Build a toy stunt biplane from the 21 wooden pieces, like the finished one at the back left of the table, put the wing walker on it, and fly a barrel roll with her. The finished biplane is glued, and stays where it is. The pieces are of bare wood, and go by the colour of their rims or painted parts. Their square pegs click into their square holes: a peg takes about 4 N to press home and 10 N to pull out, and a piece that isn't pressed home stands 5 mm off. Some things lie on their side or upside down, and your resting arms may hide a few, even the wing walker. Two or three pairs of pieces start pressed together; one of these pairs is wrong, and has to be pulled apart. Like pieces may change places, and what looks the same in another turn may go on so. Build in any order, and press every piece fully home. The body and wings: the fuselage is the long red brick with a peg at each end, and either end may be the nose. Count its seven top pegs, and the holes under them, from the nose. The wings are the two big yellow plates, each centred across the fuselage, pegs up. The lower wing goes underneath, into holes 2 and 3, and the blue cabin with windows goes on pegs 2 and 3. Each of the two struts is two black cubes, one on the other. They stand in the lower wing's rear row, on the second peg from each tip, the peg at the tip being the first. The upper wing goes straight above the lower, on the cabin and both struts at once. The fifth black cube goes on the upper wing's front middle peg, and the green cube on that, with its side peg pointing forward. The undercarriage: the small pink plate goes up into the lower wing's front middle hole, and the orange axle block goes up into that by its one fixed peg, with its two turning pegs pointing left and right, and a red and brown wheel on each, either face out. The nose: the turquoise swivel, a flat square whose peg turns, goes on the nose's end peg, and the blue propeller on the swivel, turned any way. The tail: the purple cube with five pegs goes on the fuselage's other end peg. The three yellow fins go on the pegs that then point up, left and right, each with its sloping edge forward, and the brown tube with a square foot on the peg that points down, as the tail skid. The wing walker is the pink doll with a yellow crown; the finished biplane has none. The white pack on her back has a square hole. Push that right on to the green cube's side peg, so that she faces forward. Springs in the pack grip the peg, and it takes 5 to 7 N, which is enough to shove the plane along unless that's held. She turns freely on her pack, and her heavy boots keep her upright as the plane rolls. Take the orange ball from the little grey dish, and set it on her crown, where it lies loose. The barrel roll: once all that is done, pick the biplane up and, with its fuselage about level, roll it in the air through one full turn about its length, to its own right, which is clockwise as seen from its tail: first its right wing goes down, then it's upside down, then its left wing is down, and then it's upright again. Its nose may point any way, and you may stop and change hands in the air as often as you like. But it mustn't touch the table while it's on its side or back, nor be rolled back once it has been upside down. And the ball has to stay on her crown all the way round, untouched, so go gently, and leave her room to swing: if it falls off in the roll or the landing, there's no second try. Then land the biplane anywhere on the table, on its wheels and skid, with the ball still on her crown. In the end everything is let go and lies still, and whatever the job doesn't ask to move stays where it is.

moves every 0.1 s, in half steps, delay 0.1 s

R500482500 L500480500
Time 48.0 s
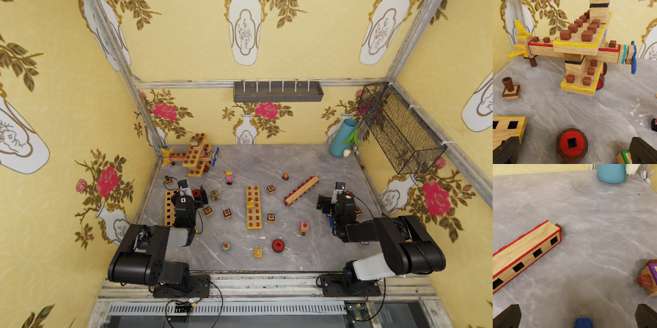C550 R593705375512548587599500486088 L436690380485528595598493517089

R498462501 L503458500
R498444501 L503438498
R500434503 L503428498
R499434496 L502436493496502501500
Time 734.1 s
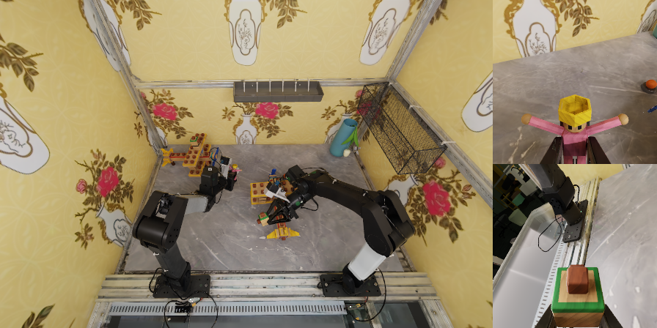C550 R516675334418536456480554582030 L483685400549535580587492451019

L526384459520528490490
L529414444513532490490
L529434434508536491490
L526446433507534492490
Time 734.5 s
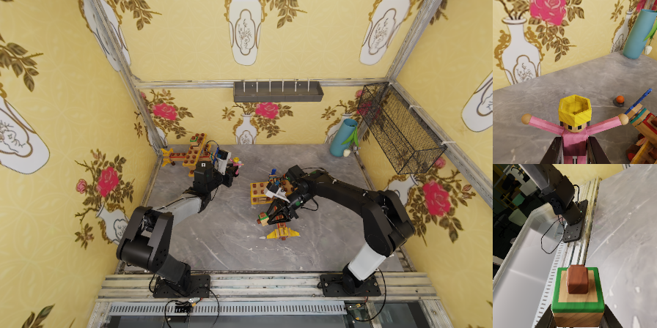C550 R516675334418536456480554582030 L486668394560526575579492439019

L526462423507538492490
L526478413504540492490
L523492426504536492490
L523502423505536491490
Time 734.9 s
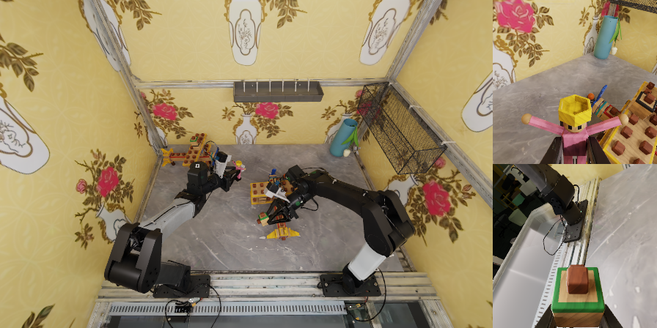C550 R516675334418536456480554582030 L489662380575524562566488425019

L524508420508538491490
L518508430508534491490
L517506431514536489490
L517510431516536488490
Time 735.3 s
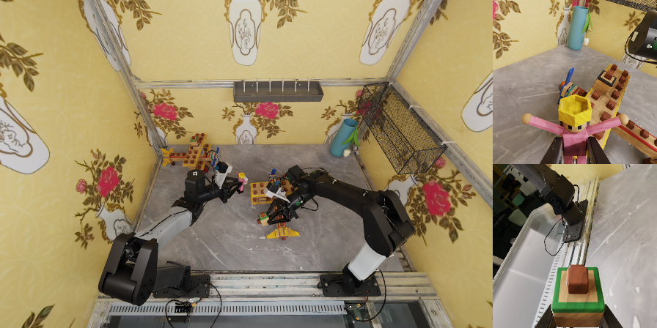C550 R516675334418536456480554582030 L491666370583524550554483418019

L517516428516536488490
L515514422517536486490
L514508420522536485490
L510508419523536484490
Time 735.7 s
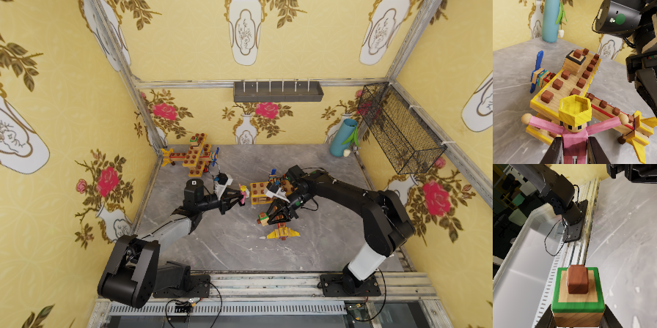C550 R516675334418536456480554582030 L493673359591522535540479411019

R496500518500506500490 L512504424522534485490
R495498532500512500490 L512498434522530485490
R492498542500514500490 L512494444521526488490
R493498543500514500490 L513492452520522490490
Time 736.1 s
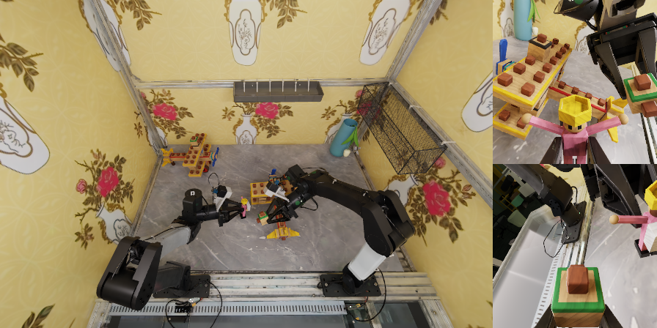C550 R515675336417536458482554582030 L494678347596516522525478406019

R494498538500512500490 L510492461517518492490
R494500535500512500490 L517488476517512492490
R496500534499510498490 L520484487515510493490
R496502534499510498490 L523484494515506493490
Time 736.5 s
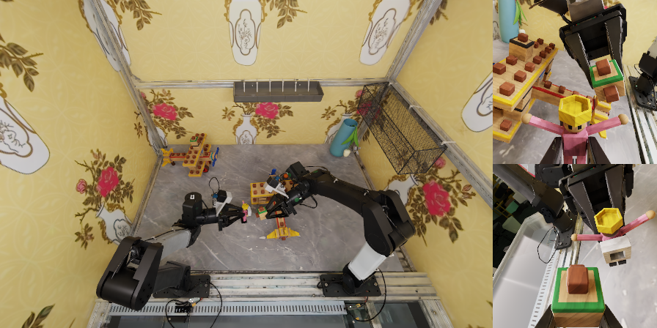C550 R515674340414535463486554583030 L495677343598513516518481404019

R498502532499510498490 L523488500512504496490
R496506531499510498490 L522486505512500496490
R496506531499510498490 L522484508512498496490
R497508528499510498490 L517480512511498494490
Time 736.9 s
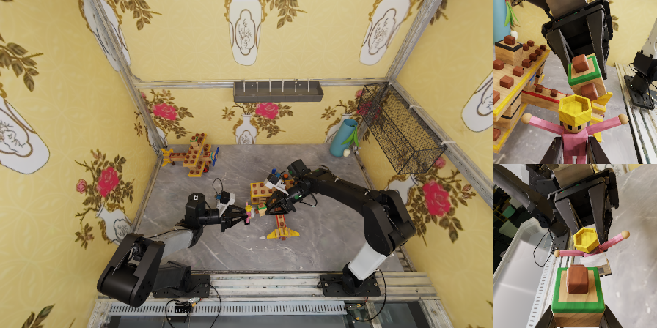C550 R514673342413535465488554584030 L498678342598513514516481403019

R497508522499508498490 L513480513511498494490
R498510517499506496490 L508480514511498494490
R500512513 L509482511512498496490
R501512512 L507482509512498496490
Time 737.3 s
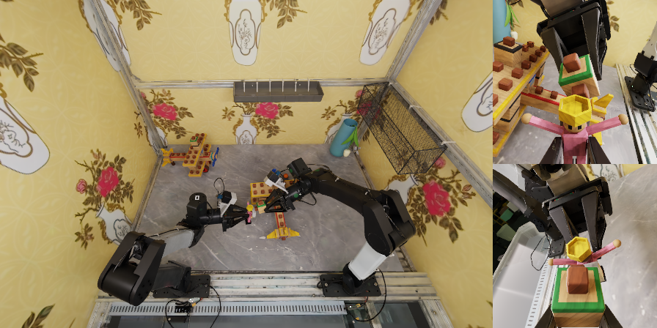C550 R514673344412534467490554584030 L499677343598513514516481403019

R500512510 L507484509512498496490
R500512510 L506484508512498496490
R501510507 L503486508509498495490
R499508506 L501486504509500495490
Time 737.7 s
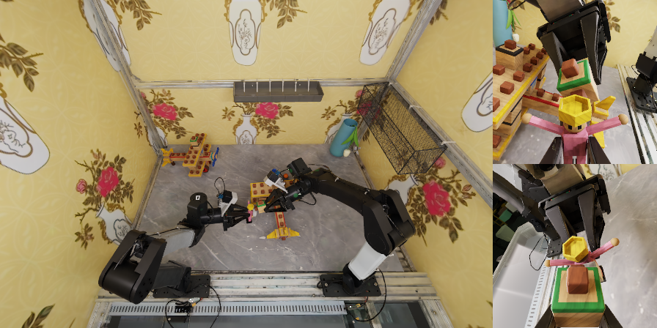C550 R514673345412535468491554584030 L499677343598513515517482403019

R500506503 L501486502508500497490
R500506500 L500488500508500497490
R502506499 L500488500508500497490
R502508499 L502490499506502498490
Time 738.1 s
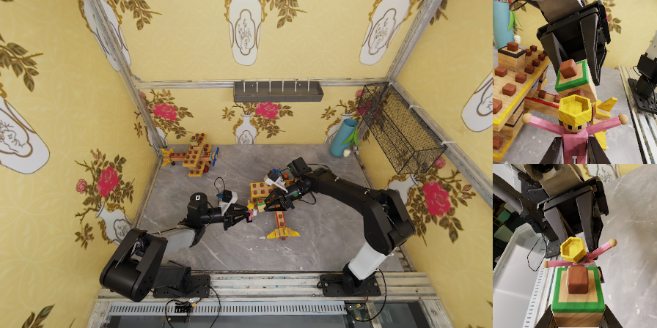C550 R514673346412535469491553584030 L499677344598512515517483403019

R502510496 L502492499
R502510496 L500494500
R503510495 L500494500
R502508496 L500494500
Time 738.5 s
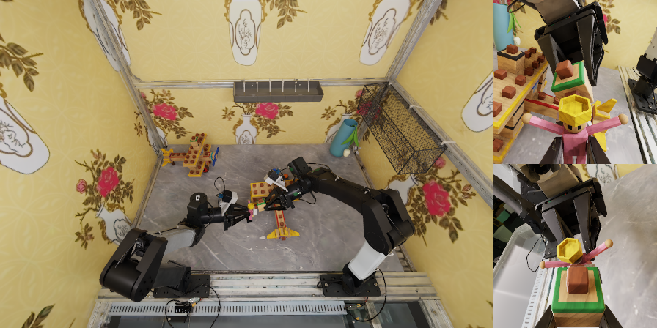C550 R514673347412535469492553584030 L500676344598511515517484403019

R503508498 L500494500
R503508498 L500494500
R503508498 L500494500
R502506496 L500494500
R502506496 L500494500
R502506496 L502496499
R500506497 L502496499
R502506499 L500496500
R502506499 L498496501
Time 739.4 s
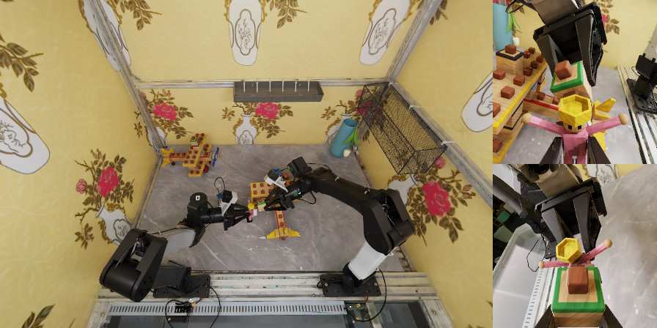C550 R514673346412535469492553584030 L500676343598511514516484403019

R502504499 L500496503
R500504497 L500496503
L501496504
L501496504
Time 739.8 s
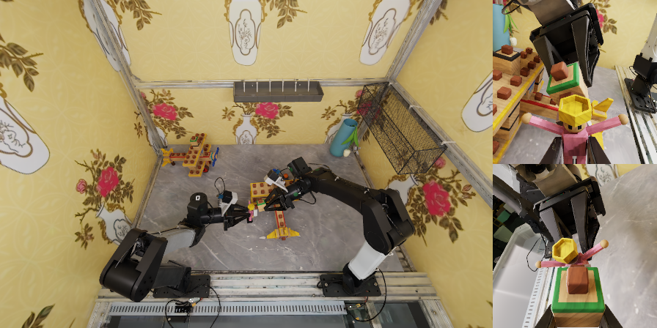C550 R514673346412535469492553584030 L500676343599511513515484402019

L499496506
L499496506
L488500501
L479506496500500500490
R503496498 L475502494503500500490
R506494495500502500490 L473500495
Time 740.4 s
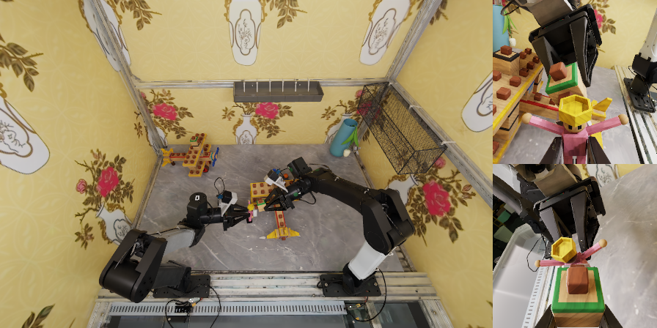C550 R514673346411535469491553584030 L499676342599510512514485402019

R514480492504504502490 L488484497508500497490
R511448494511504514490 L507484489502506496490
R510408500523506525490 L519488485495510497490
R512384499530506532490 L523484484492510493490
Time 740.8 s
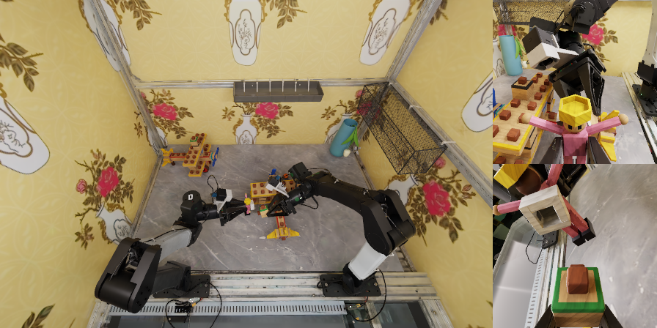C550 R517679343414541469499558581030 L497666344599503516515501401019

R514380502533506535490 L524480481492508493490
R514386502532506534490 L522482483489506493490
R508402501528504532490 L517494486486506496490
R504410499524500530490 L512506493483504498490
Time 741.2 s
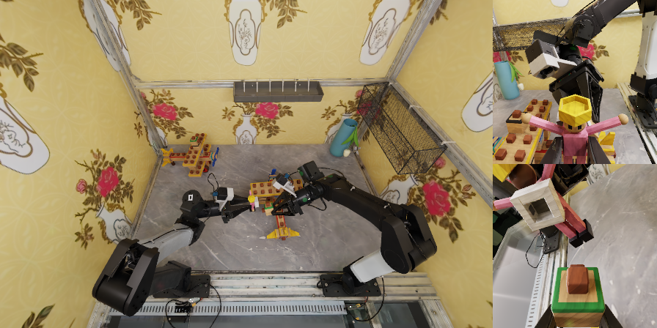C550 R521671341411540477501551586030 L501656341599494509510511401019

R498418504522498528490 L509526498477502503490
R496422508521496527490 L506540501472500507490
R495426507518496526490 L505548503471500508490
R494428505518494526490 L504550505470500511490
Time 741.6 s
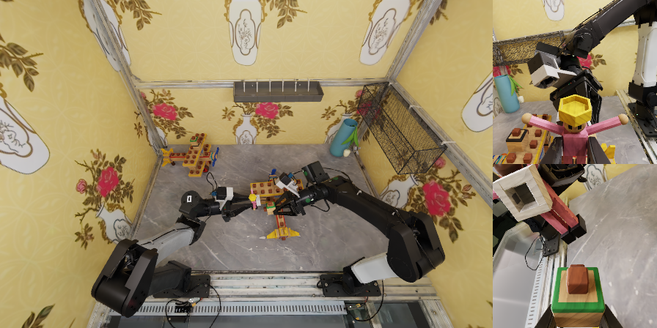C550 R522669341410539480502549587030 L502651340599489507509514401019

R494428505518494526490 L504552505470500511490
R494428505520494525490 L504554505470500511490
R494428505520494525490 L504552505470500511490
R492428503520494525490 L504548505475500510490
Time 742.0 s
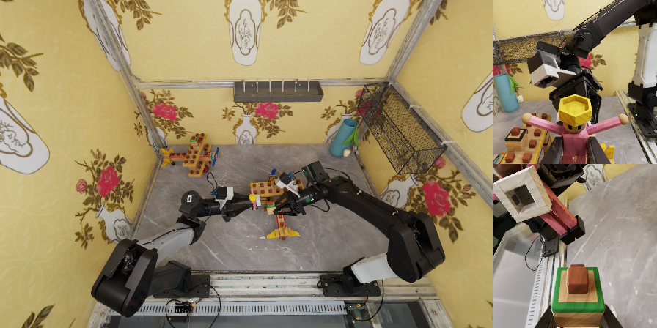C550 R522668341410538481502548588030 L502652340599490507509512401019

R492432503517494525490 L502542503478498507490
R491446502512494521490 L500532500484500505490
R493462501507494515490 L499518498492500503490
R496480501502496509490 L500504500
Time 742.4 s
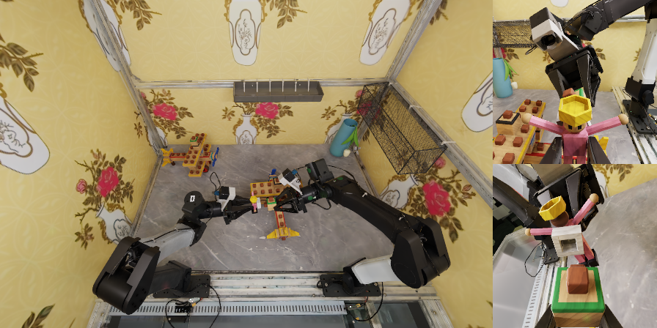C550 R521661341407531482496541591030 L503658341599495509509502400020

R497490500
hold
L499494498
R500504500 L499494498
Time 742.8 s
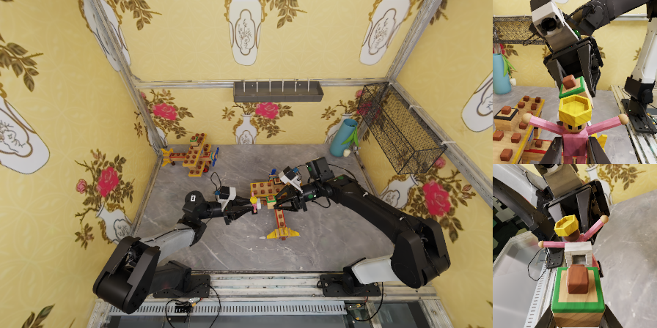C550 R521659341406529481494541591030 L503658341600495509509501400020

R500504500 L499494498
R500504500 L499496498
R500504500 L499496498
R500504500 L499496498
R500504500 L499496498
R500504500 L500496497
R500504500 L502496499
R500504500 L506494498490500500490
R500504500 L510494500478500502490
R500504500 L513496500478500502490
R500504500 L512498506484500502490
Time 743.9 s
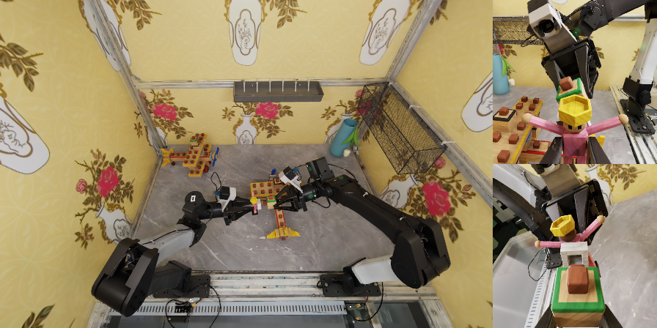C550 R521659341406529481494541591030 L503658339600496508508498400020

R501504502 L510498510488498501490
R501504502 L509498511491498502490
R500504500 L507498509493498501490
L507498509493498501490
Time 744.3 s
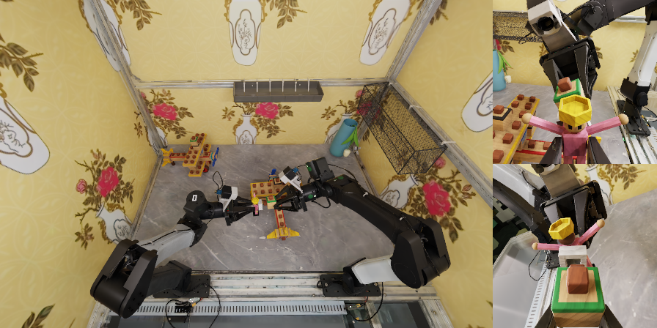C550 R521659341406529481494541591030 L504658340600496508508496400020

L506496511494498499490
L505496509494498499490
L505498509
L504500505
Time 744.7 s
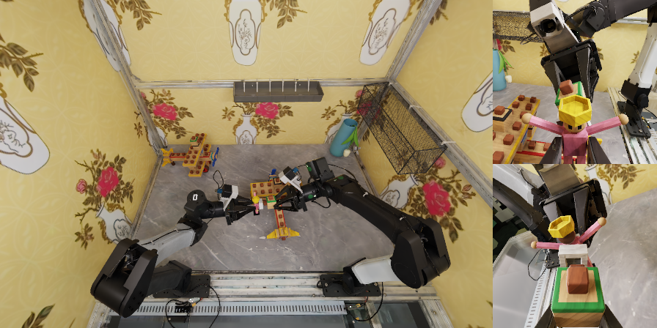C550 R521659341406530481495541591030 L505657340600496509508494401020

L504502502
hold
L503502500
L503500500
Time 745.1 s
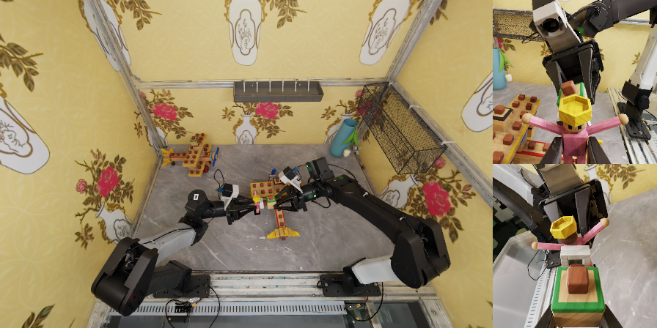C550 R521659341406530481495541591030 L505657341600496509509493401020

L504500502
L504498502
L506498501
L504498499
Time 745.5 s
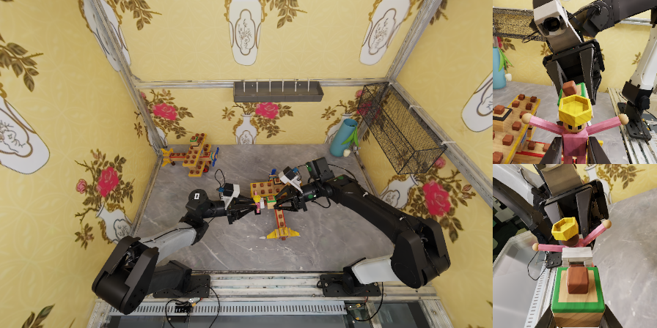C550 R521659341406530481495541591030 L506658341600497509509492401020

L504498499
hold
hold
hold
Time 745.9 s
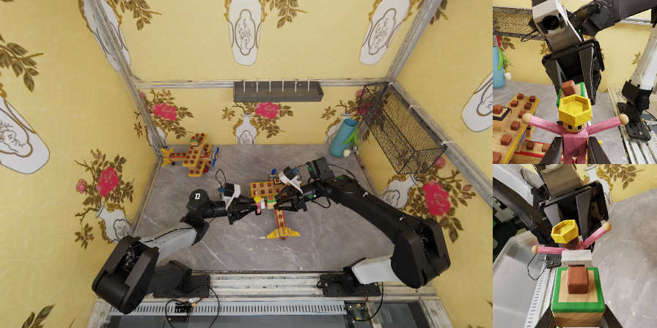C550 R521659341406530481495541591030 L506658341600497509509492401020

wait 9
R491496492502494503490 L516492498502504499490
R480492485504490505490 L529488495503506498490
R482494486504490505490 L526488495503506498490
R475490481505486506490 L523486490505506496490
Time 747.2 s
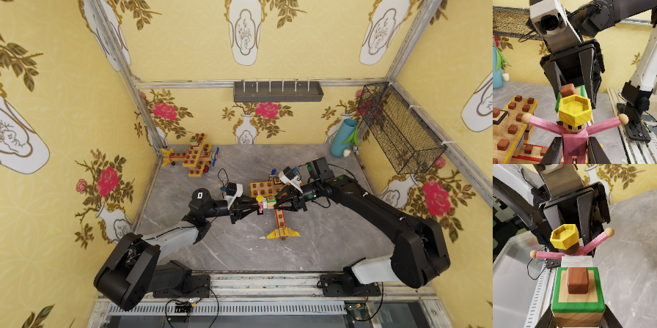C550 R521659342406529481495541591030 L508658341600497508508492401020

R467488475506482508490 L523482484505508496490
R470488475506482508490 L522484485505508496490
R470488475506484508490 L520486484505508496490
R470488475506484508490 L520486484505508496490
R470488475506484508490 L520486484505508496490
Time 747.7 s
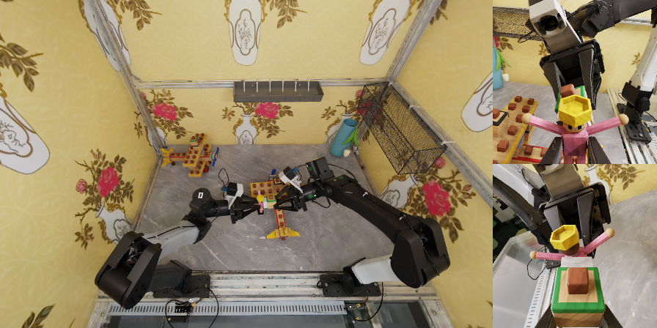C550 R521659342406529481495541591030 L508658341600497508508492401020

R477492480505486506490 L516488488503506498490
R480494485504490505490 L513490490503504498490
R484494487502492503490 L509492493502502499490
R490496490501494502490 L508494497
R492498493501496502490 L504496499502500499490
R498500497500498500490 L501498502500498500490
R499502498499500498490 L500498503
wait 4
R499502498 L500498500500498500518
R500502500 L500498500500500500518
L500498500500500500516
hold
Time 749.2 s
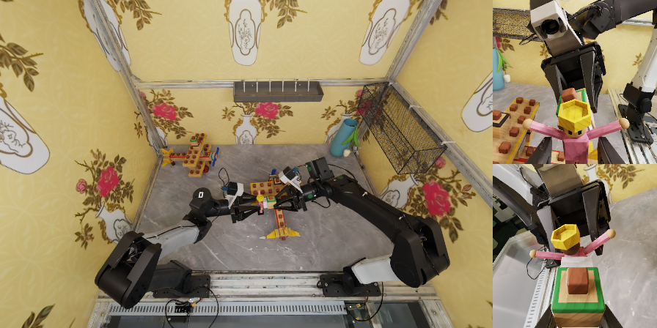C550 R521660342406530481495541591030 L509657342600497509508492401036

L481504495
L462508494
L441514493498500501500
R500496500 L424528491497500502500
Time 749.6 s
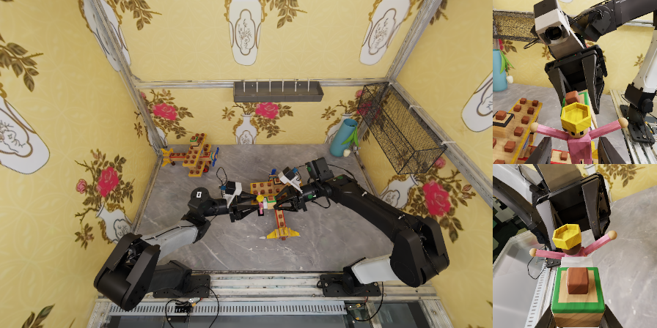C550 R521661341407530481496543590030 L505655343599495511511495401036

R496464508 L422552495492498506500
R491436515507502502490 L426566500489494506500
R491426517508502501490 L440564499490496503500
R487426523513510490490 L451560496491496502500
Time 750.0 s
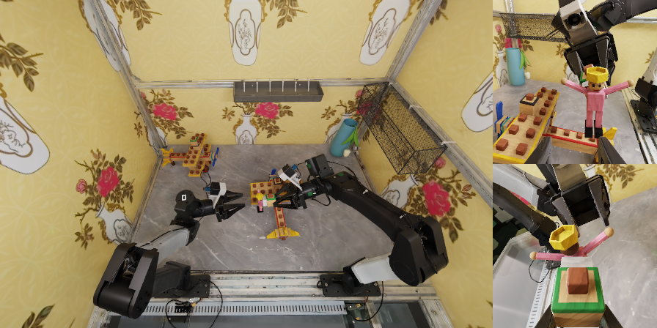C550 R520654344406530482495539592030 L492660346598496520519495402036

R485434530511518479490 L455556495491496502500
R484460541515526470490 L470538491
R486486550517534466490 L483526488496502501500
R492522555514540466490 L495520484494506502500
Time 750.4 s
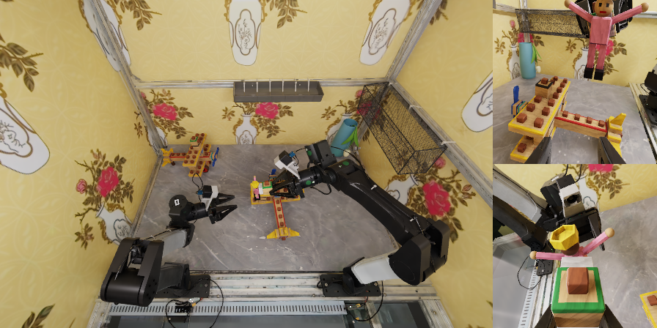C550 R517644347408539491504531595030 L487664348597496523523496403036

R496538562515546468490 L494524487491504502500
R496534572522548473490 L496526488488504501500
R495526581528550478490 L496524488488504501500
R497520584532552482490 L496524488488504501500
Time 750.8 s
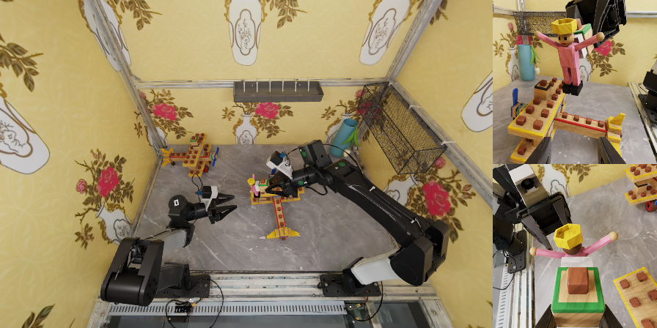C550 R515649353417555509525522594030 L487664347597496522522497403037

R501514586534554488490 L495524491490502500500
R504506586535556493490 L498518494491502502500
R506494585539556497490 L499510496
R509480579541558503490
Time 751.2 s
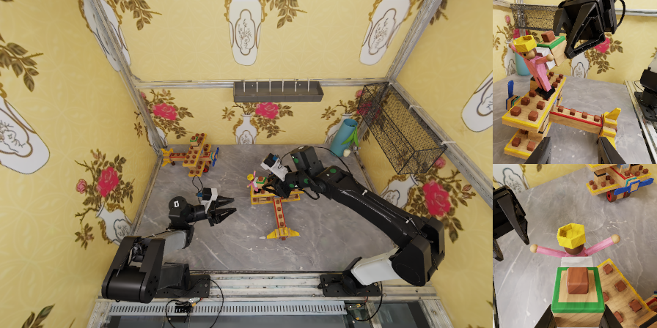C550 R515657362430562535548505588030 L486667346598498521521492403037

R512470577542558508490
R517460573543560512490
R522448569545560518490
R526440561546560522490
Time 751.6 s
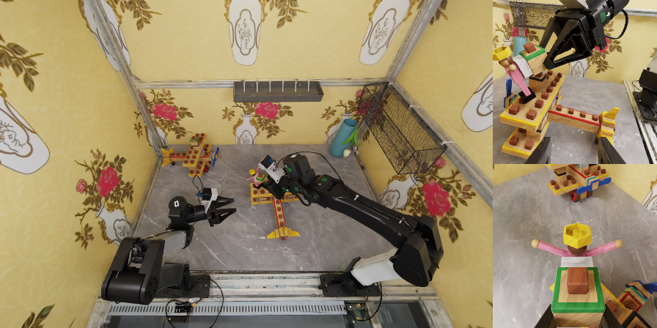C550 R515661368441560554564494577030 L486667346598498521521492403037

R529436556545560525490
R533430548544560529490
R536428543543560532490
R543428535544560537490
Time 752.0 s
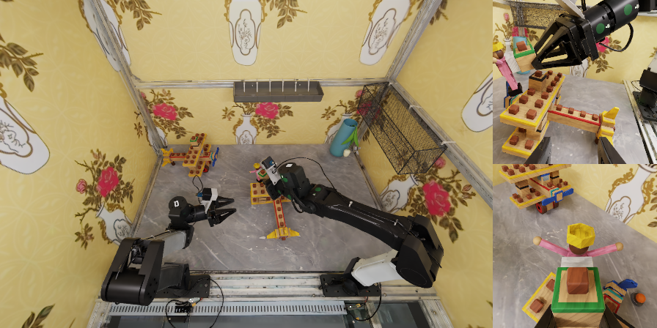C550 R517662373457549576581484557030 L486667346598498521521492402037

R548430528543560538490
R553432519542560541490
R557432514542560543490
R562444504542560546490
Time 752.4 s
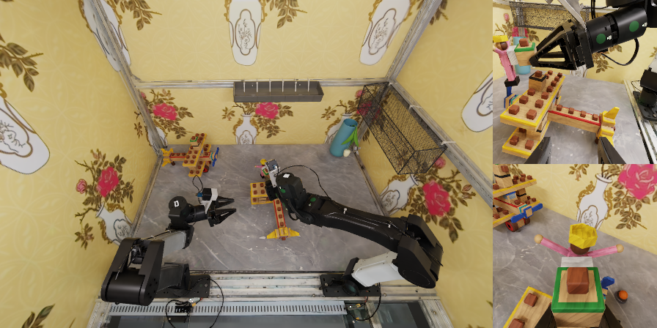C550 R521662374470537588591483538030 L486667346598498521521492402037

R566456499540558547490
R557478501533546542490
R545490505527534535490
R532498508521524529490
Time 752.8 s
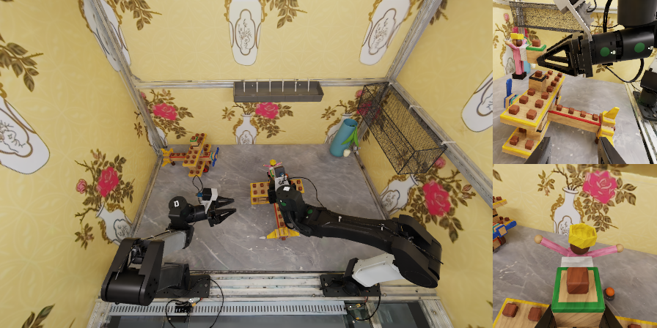C550 R527664373487522597598490516030 L486667346598498521521492402037

R521502507517518525490
R517498505515514522490
R515494506515512522490
R515490506513510520490
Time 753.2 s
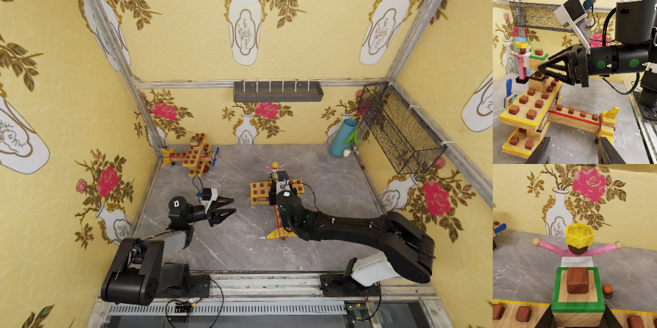C550 R528668374489520597599493512030 L486667346598498521521492402037

R513492507512510519490
R513492507511510517490
R515494509512510516490
R516496508511510514490
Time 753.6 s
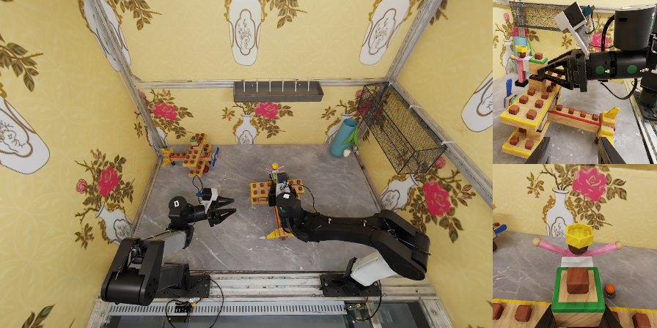C550 R528671374489518598599494512030 L486667346598498521521492402037

R518492506511510514490
R519492505509508511490
R518492504507508509490
R518492504505508509490
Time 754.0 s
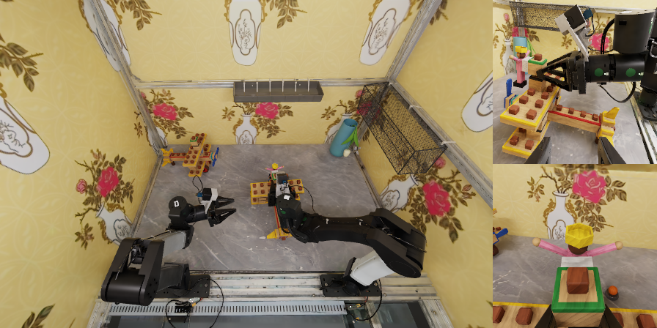C550 R528671374489516598599497512030 L486667346598498521521492402037

R515492503505508509490
R518492504506508508490
R515492503506508508490
R514492504505508506490
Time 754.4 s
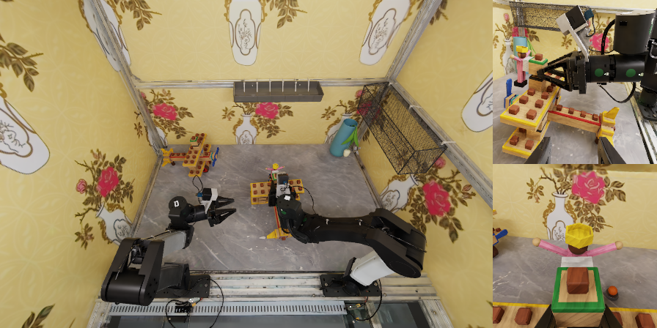C550 R528671374490515598599498511030 L486667346598498521521492402037

R508492504502506506490
R504492502
R501494502
R498494501
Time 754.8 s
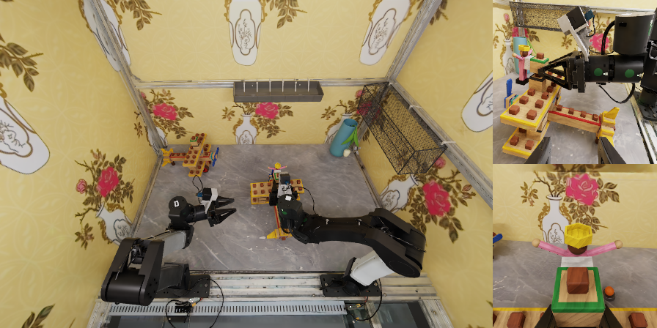C550 R530670375492514599600500508030 L486667346598498521521492402037

R498494501
R497494500
R497494500
R497494500
R497494500
R498494501
R498496501
R497494500
R497496500
R497498500503500500490
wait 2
R499502498
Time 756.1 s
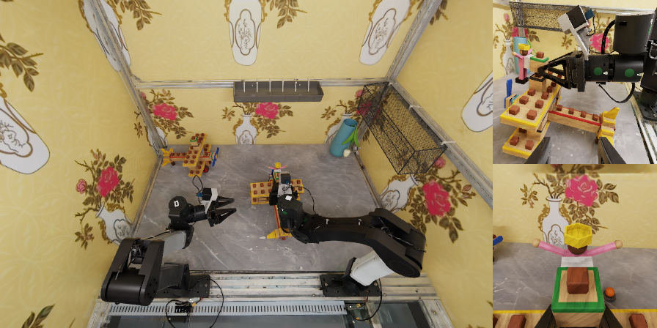C550 R530670375492513599600501508030 L486667346598498521521492402037

R499504498
R500506500
R500508500
R500510500
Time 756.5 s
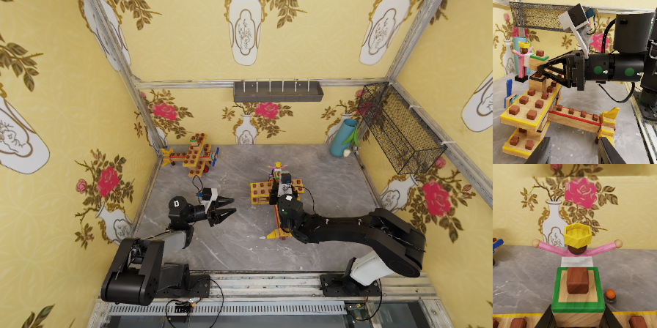C550 R530669375493512599600502507030 L486667346598498521521492402037

R500510500
R502508499
R502508499
R502508499
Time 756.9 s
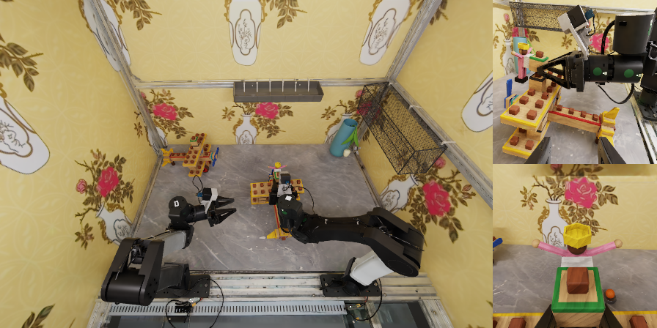C550 R530670375493512599600501507030 L486667346598498521521492402037

R502510499
R502510499
R502510499
R502508499
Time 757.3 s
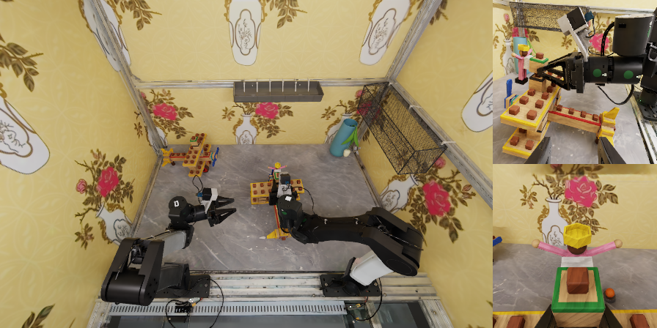C550 R530670375493513599600500507030 L486667346598498521521492402037

R500508500
R500506500
R500506500
R502506499
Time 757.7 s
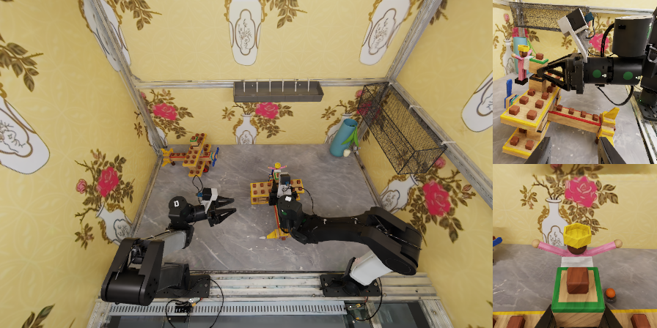C550 R530671375493512599600501507030 L486667346598498521521493402037

R502506499
R502506499
R502506499
R500506500
R500506500
R499506498
R499506498
R499506498
R500506500
R500506500
R500506497
R498506494499498498490
R499506496
R500504497
